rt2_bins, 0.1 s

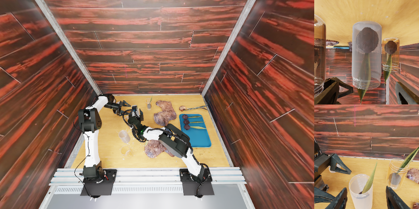R 410 103 171, 98 18 -12, 18 -98 -2, 59. L 468 188 107, 0 -90 -43, 100 0 -1, 83. Camera -46 -66 797, 64 0 -77, -1 -100 -1

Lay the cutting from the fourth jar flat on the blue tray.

0 131 128 127 128 128 128 91 130 126 128 128 126 129 23
